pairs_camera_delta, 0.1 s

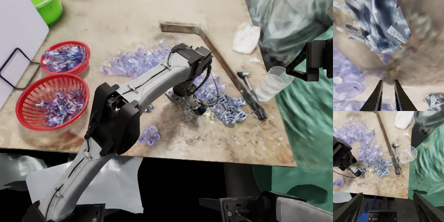R 312 -89 339, -4 -3 100, 100 -2 4, 92. L 44 -47 640, -8 34 94, -72 63 -29, 23. Camera 558, 3 -46 -89

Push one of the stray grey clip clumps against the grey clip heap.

R: position x=+0 y=+0 z=+0 | L: position x=+9 y=+5 z=-4 rotation rx=-0.3 ry=+0.7 rz=-0.8 grip=-1
